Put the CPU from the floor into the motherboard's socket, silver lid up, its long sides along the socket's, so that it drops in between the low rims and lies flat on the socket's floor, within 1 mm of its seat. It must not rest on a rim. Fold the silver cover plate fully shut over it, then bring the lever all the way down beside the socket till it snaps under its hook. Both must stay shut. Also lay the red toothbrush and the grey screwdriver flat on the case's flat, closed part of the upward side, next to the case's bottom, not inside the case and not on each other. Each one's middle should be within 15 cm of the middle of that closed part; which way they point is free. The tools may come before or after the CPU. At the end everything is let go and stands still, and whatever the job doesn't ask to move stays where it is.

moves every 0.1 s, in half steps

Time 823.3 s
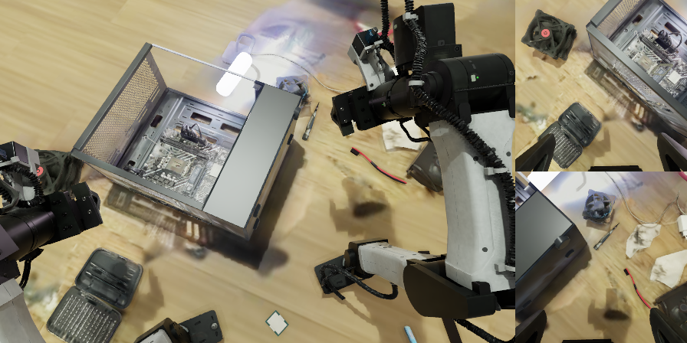C569 R545623329484589543593499536094 L420622279488587548594495533094

L525516493497516501500
L550530487495534502500
L588550478490560502494
L617550473493580506494
L634552469495592507493
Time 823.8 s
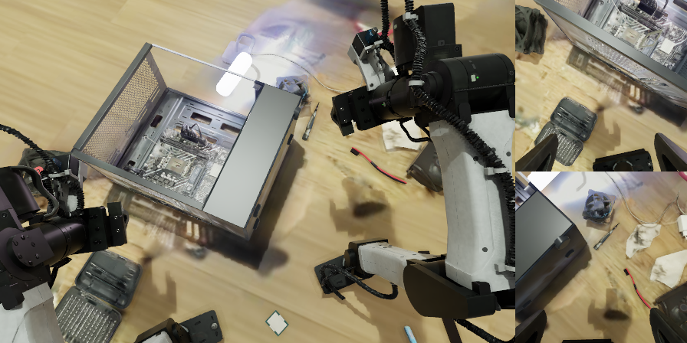C569 R545623329484589543593499536094 L432632275500591540600497507088

L636556468496596505500
L633560467494598504494
L628562467495596502495
L624560463493596501493
L620558457494594499500
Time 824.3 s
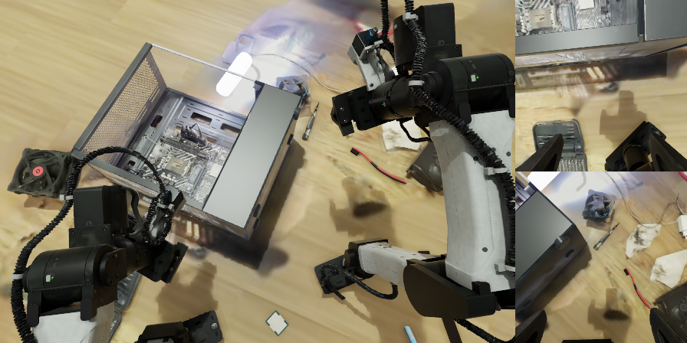C569 R545623329484589543593499536094 L457647267519595524585496447078

L614556450497594503494
L610558444498592504500
L604554439504592506495
L595554437506590507500
L585554435507588510495
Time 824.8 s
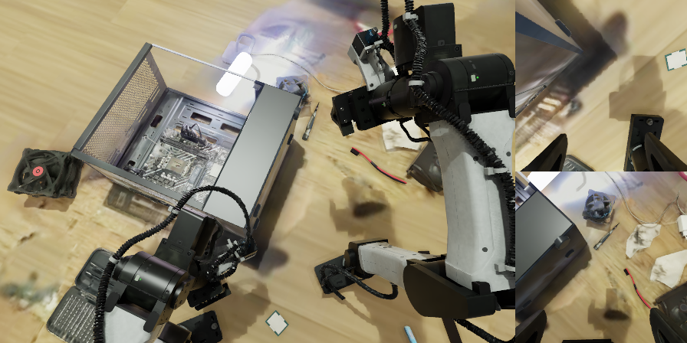C569 R545623329484589543593499536094 L477659256525597506542495410071

L580554433508586512500
L576554431508586512494
L576556433508586512500
L575560435505584513494
L576562433505584513500
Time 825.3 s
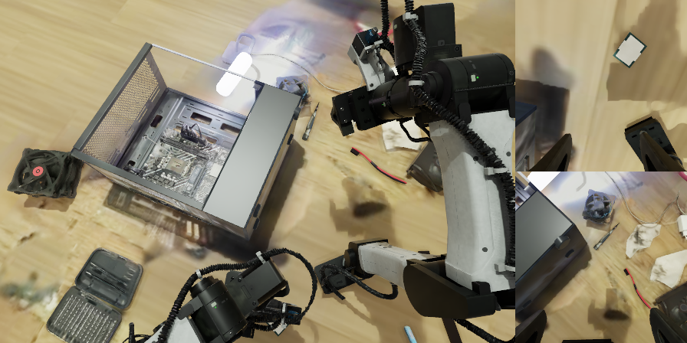C569 R545623329484589543593499536094 L494672240515599493477497403062

L578560432506586511495
L578560432504588511500
L565550446505572509500
L553538460504558506500
L535512480504536500500
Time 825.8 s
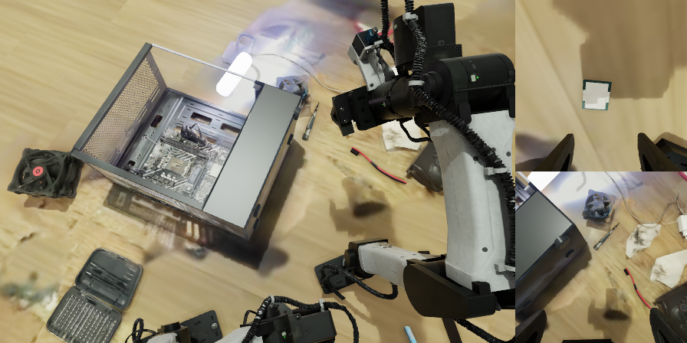C569 R545623329484589543593499536094 L507684228502599489435493424058

L524496495503520497500
L514488502502510496500
L510488502501508498500
L506490501501506498500
L504490500
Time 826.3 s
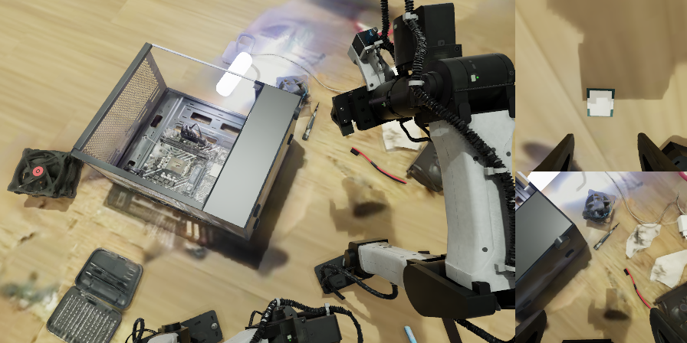C569 R545623329484589543593499536094 L509684227504599490431495428058

L503492499
L498494499
L496498498
L493500497
L493500497
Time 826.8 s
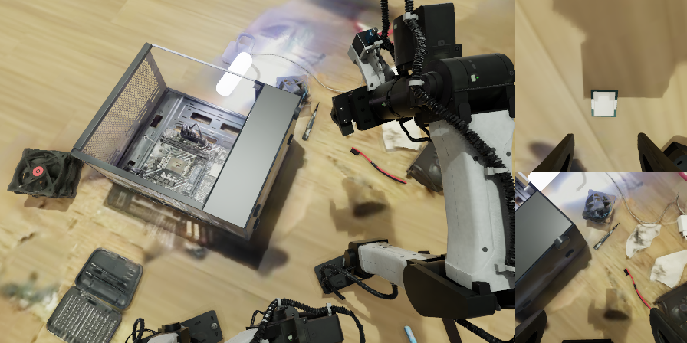C569 R545623329484589543593499536094 L510683228505599490430496429058

L493500497
L493500497
L493500497
L494500499
hold
hold
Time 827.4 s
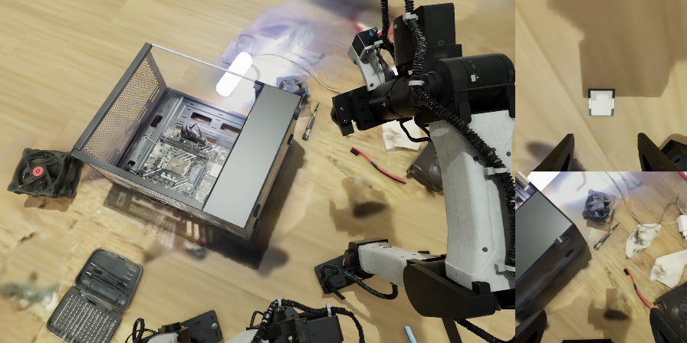C569 R545623329484589543593499536094 L509683227503599490430495429058

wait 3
L508530501
L514560502500502500500
L516578503
L516584503
L520562504502502495500
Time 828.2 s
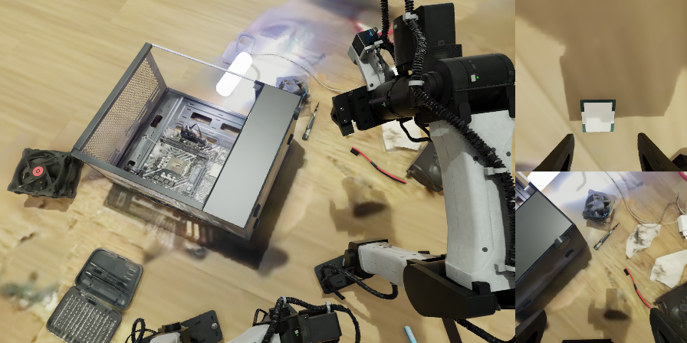C569 R545623329484589543593499536094 L509692227499599489430491429058

L523546503502502490500
L518534504502502490500
L511530500501502494500
L506526501
L504526500
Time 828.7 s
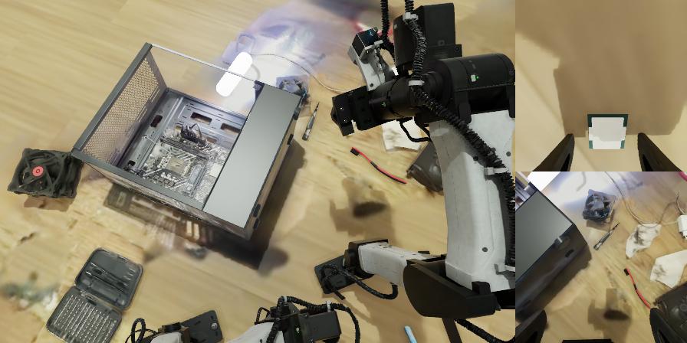C569 R545623329484589543593499536094 L511696228501599490430494429058

L503524499
L501522498
L501518498
L501518498
L499518497
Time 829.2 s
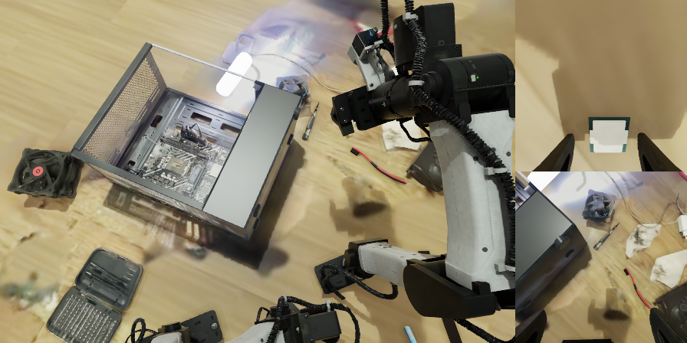C569 R545623329484589543593499536094 L511697228502599490429494429058

L499518497
L499514497
L503508499
L501508498
L499508497
L499508497
L499508497
L499508497
L499508497
L499508497
L499508497
L499508497
L499508497500500500472
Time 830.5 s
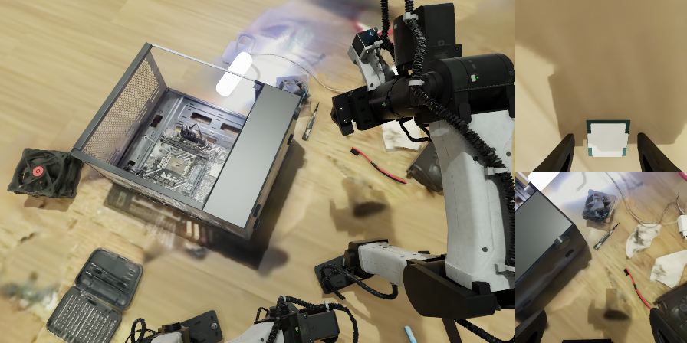C569 R545623329484589543593499536094 L511698228502600490429494429058

L499508497500500500472
L497506497499500502485
L493506495497500501493
L493506495497500501493
L493506495497500501493
L493506497
L493506497
L493506497
L493506497
L493506497
L493506497
L493506497
L493506497498500504504
L493506497498500504490
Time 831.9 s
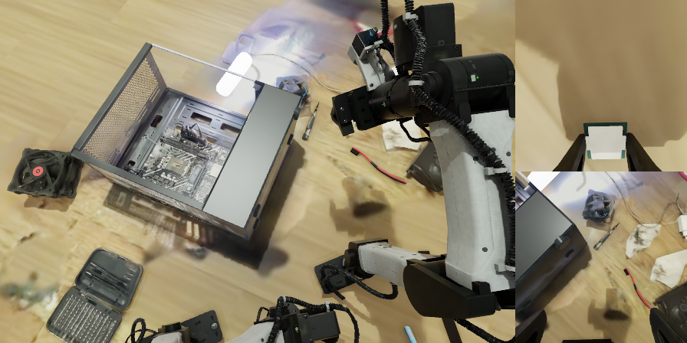C569 R545623329484589543593499536094 L512698228503600491429496430037

L493506495
L493506495497500501504
L493506495
L493506495
L493492497
L493478497
L493444495
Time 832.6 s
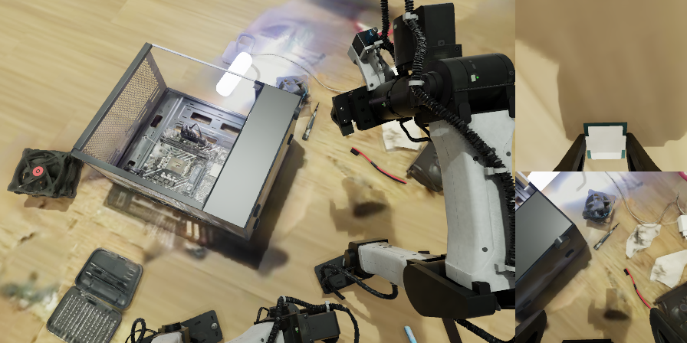C569 R545623329484589543593499536094 L512698228503600491429496430037

L493410495
L488378508498486499500
L486362518498472495500
L459372534495444498500
L436386546490422502500
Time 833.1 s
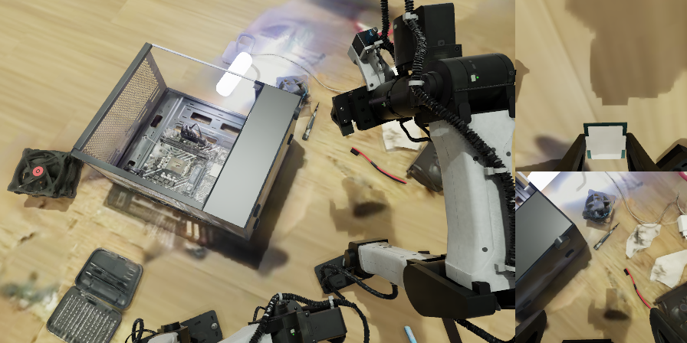C569 R545623329484589543593499536094 L511681232507599492439498421037

L425394552486406502500
L427394551485402500500
L431394548486400496500
L432394544487400494500
L431394542487400494500
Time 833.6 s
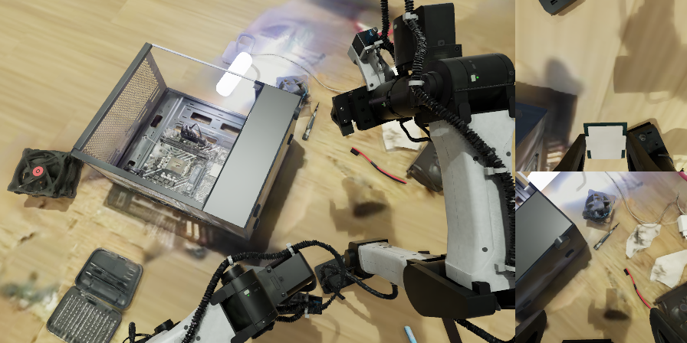C569 R545623329484589543593499536094 L500665245513599493494494400037

L432394540487400494500
L432396540488402493500
L431396537488402493500
L431400537488402493500
L435404539488402493500
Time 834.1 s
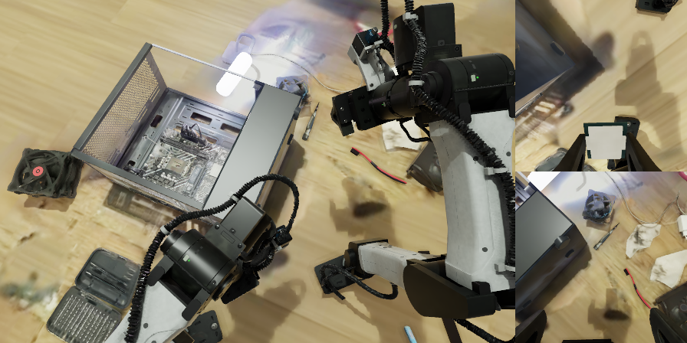C569 R545623329484589543593499536094 L488648258519598500553490415037

L435416543487402490500
L437426549487402490500
L438436556490400489500
L442438562492402488500
L442448573494400489500
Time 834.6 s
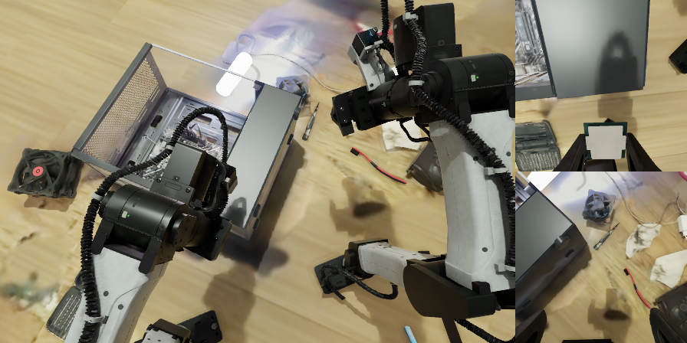C569 R545623329484589543593499536094 L477638273521597509591484461037

L441454579495400487500
L441466590499400487500
L441474599503400488500
L440478611507398488500
L439480624511396490490
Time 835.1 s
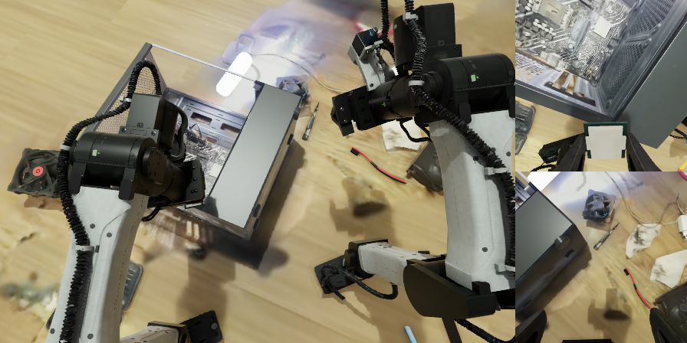C569 R545623329484589543593499536094 L467637292518597516596480519037

L434480635517394492504
L430480640518394493500
L427488632519392495500
L425496625519390495500
L428524599507406505500
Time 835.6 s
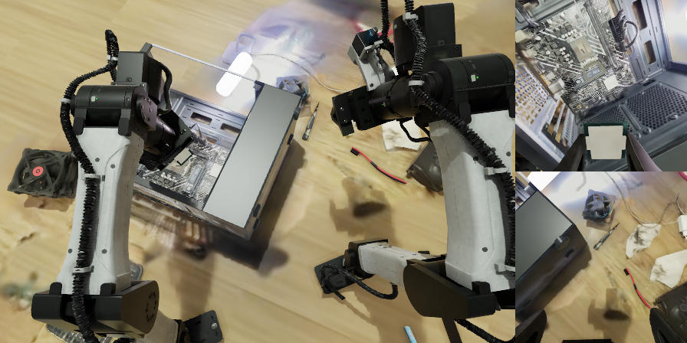C569 R545623329484589543593499536094 L457641316507597525568477569037

L431542583494424513490
L436574557482440521504
L440598528474452524500
L445602506480464520500
L451600502494476515500
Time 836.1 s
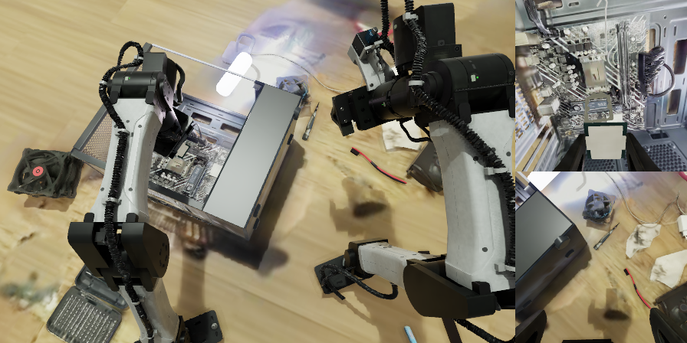C569 R545623329484589543593499536094 L451662325494599509549495587037

L457578507504482511500
L461550520514486508500
L467502531520488509500
L472480529518490508500
L473468521516490507500
